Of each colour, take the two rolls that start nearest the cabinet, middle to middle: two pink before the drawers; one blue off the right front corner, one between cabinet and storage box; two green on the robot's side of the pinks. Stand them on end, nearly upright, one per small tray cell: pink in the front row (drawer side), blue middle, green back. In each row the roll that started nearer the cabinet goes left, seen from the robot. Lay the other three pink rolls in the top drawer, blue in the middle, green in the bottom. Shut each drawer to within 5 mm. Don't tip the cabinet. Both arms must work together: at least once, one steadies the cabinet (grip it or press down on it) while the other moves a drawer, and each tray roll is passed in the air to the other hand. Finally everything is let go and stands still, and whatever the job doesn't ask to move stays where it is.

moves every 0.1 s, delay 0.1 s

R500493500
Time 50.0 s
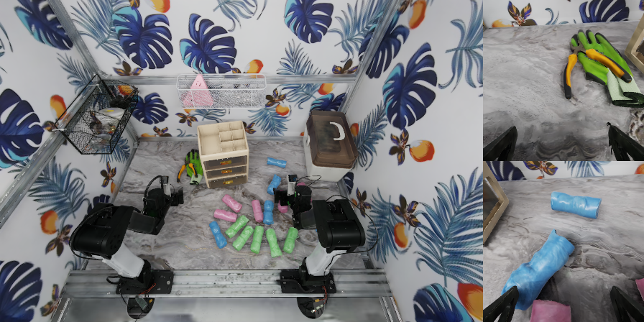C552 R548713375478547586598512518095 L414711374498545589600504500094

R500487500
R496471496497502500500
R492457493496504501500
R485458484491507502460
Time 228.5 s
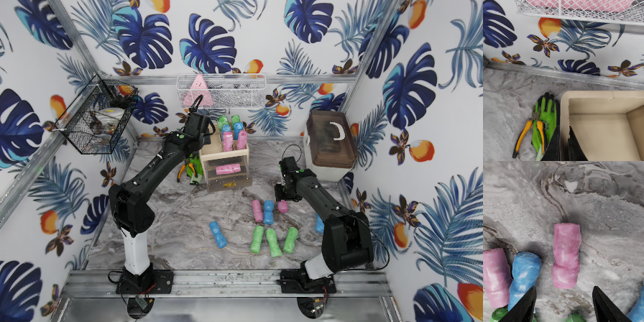C552 R545701355499597526600499505059 L451655409484557580598501519008

R504502497498504500500
R504502497498504500500
R504501497498503500500
R504501497498503500500
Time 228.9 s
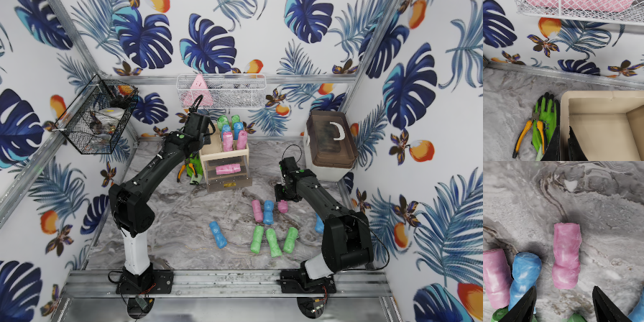C552 R545701355499597526600500504059 L451655409484557580598501519008

R504501497498503500500
R505501497498503500500
R505501497498503499500
R505501497498503499500
R504501497498503499500
R504501497498503500500
R504501497499503500500
R504501497499503500500
R504501497499503499500
R504501497498503499500
R504500497498503499500
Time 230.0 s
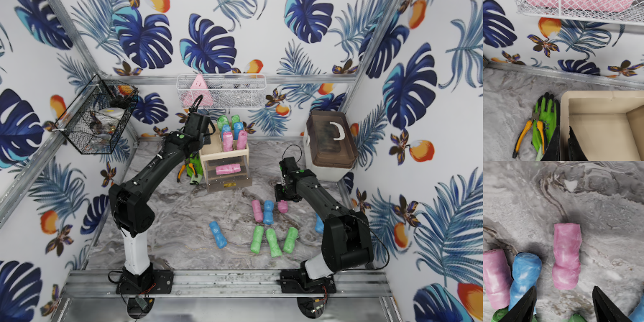C552 R545701355499597526600500504059 L451655409484557580598501519008

R504500497498503500500
R504500497498503500500
R504500497498503500500
R504500497498503499500
R504500497498503499500
R504500497498503499500
R504500497
R504505499499503500500
R504510501
R503522506
R503533510
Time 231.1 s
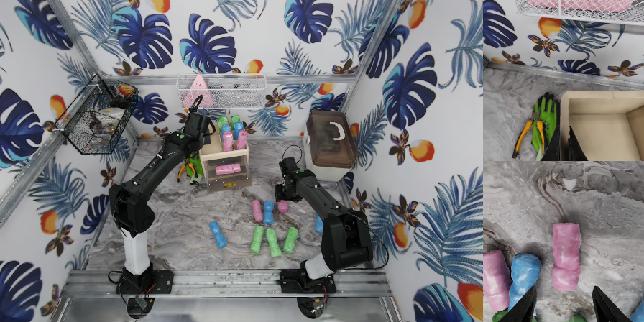C552 R545703356500597525600500502059 L451655409484557580598501519008

R502537512
R502535514
R501526514503501500500
R500521513503501500500
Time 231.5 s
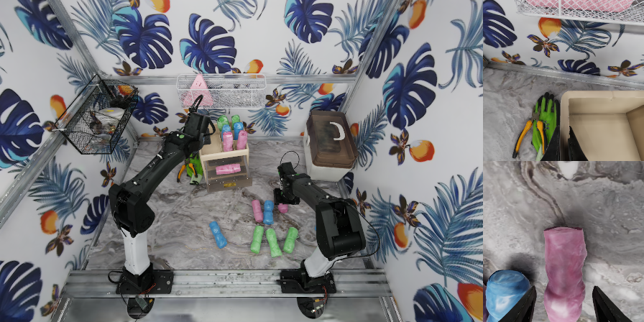C552 R546716358500598522600499501059 L451655409484557580598501519008

R500517509503501500500
R501516506
R501512503
R501509503
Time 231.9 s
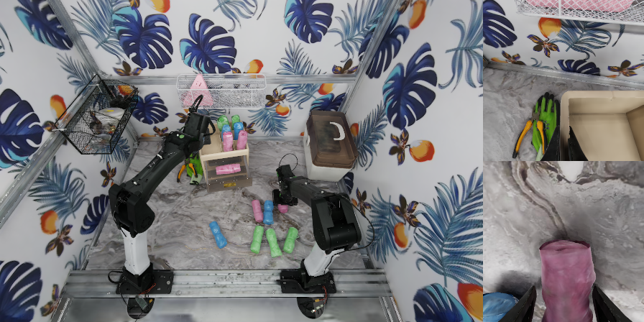C552 R545721360500597523600500501059 L451655409484557580598501519008

R502505502501501500460
R502503501501501500460
R502503499500501500460
R502503499500501500473
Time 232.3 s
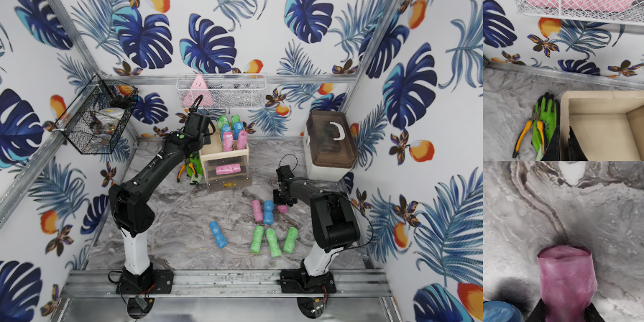C552 R545721361500597525600500501027 L451655409484557580598501519008

R503503498500501499474
R503503498500501499474
R503503498500501500474
R503497497
R503490496
R502475492500499499490
R501460488500497499490
R498451486503490499490
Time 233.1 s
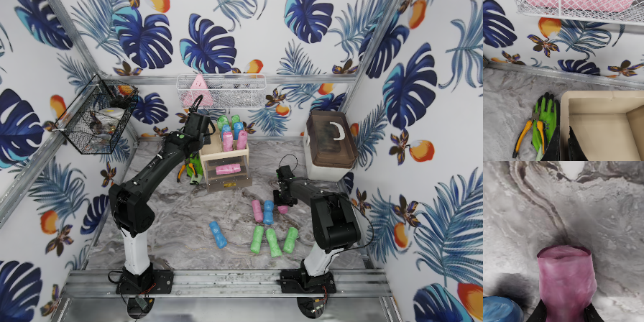C552 R546719358500598522600500501027 L451655409484557580598501519008

R495449486506484499490
R491457480506478499490
R488464475505473498490
R486468474505471498490
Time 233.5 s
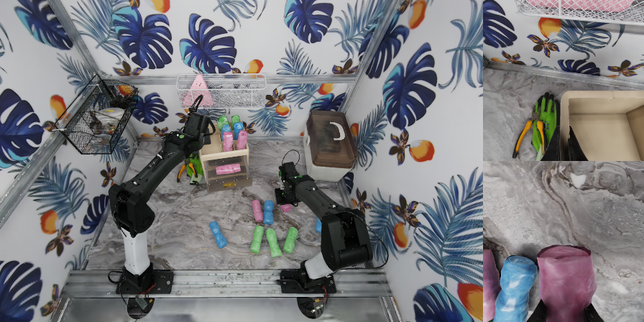C552 R543703354496595530598498520026 L451655409484557580598501519008

R486471473505470497490
R484470474505470497490
R482469476505470497490
R480467478505470497490
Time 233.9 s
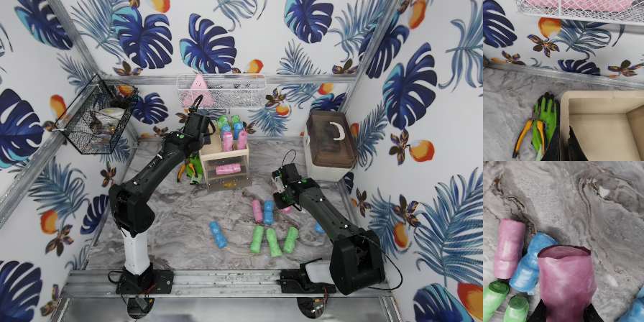C552 R539696347490594532590495543026 L451655409484557580598501519008

R478463482506470498490
R474457487508470499490
R472454489509470499490
R469453491508470499490
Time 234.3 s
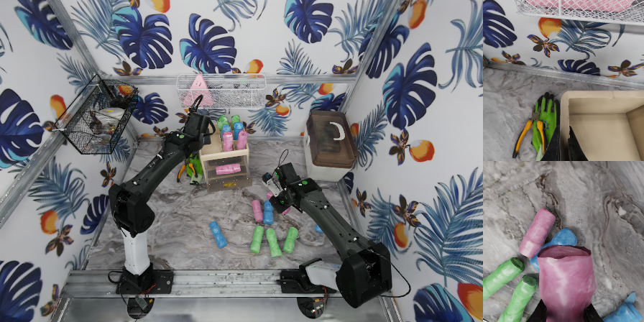C552 R531686343483593533574490567026 L451655409484557580598501519008

R469453492508470499490
R466452495508471498490
R463456497506471498490
R459458502506471497490
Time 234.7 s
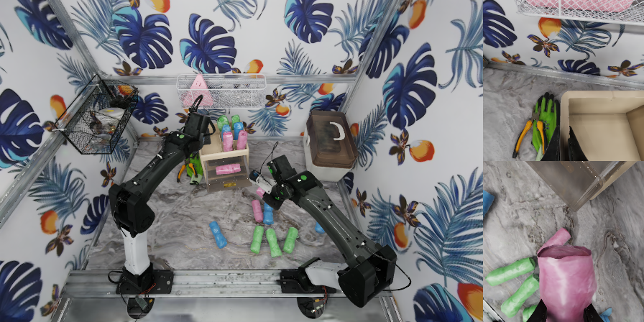C552 R520671343474590535552483584026 L451655409484557580598501519008

R459458505506471497490
R456458510506471497490
R454459514506471497490
R458469517505474497490
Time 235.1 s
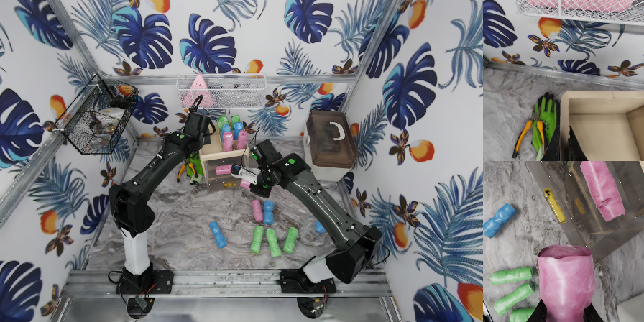C552 R505658348467589532526476593026 L451655409484557580598501519008

R463479517504476497490
R469485516504478497490
R480489508503484498490
R483494509503485499490
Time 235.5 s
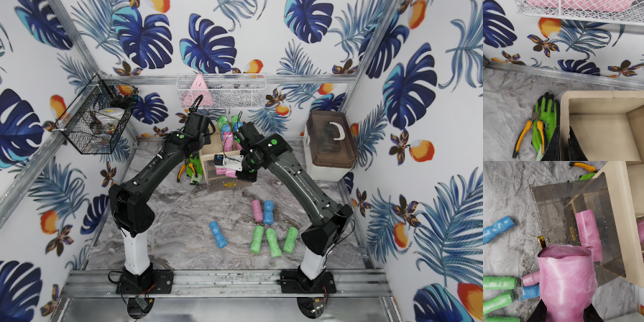C552 R493653357464588530507471595026 L451655409484557580598501519008

R486498509502486499490
R484498514503486500490
R486500514502487500490
R489500510502489500490
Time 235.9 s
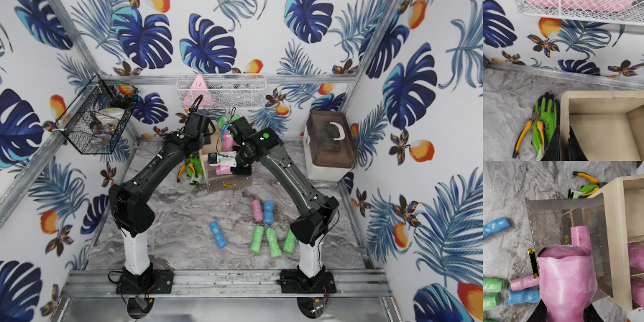C552 R488655361462589527495469595026 L451655409484557580598501519008

R492497507502491501490
R495497505502492501490
R496497505501493502490
R496499506501494502490
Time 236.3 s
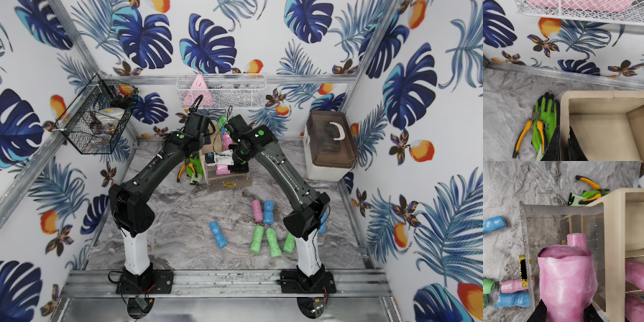C552 R486655363461589525489468594026 L451655409484557580598501519008

R496500506501494501490
R495500506501494501490
R495498505501495502490
R498496502501496502490
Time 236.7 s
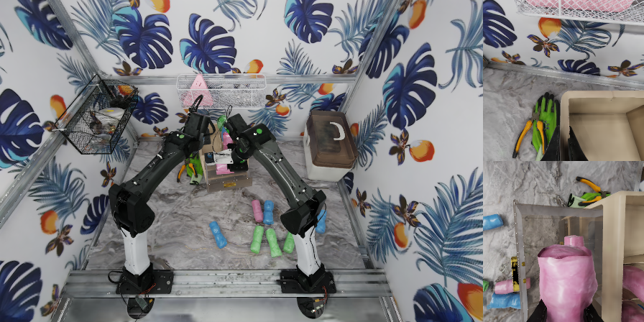C552 R485657366461589524485468594026 L451655409484557580598501519008

R499495500501497502490
R499494500501498502490
R499494499501498502490
R499495499501498502490
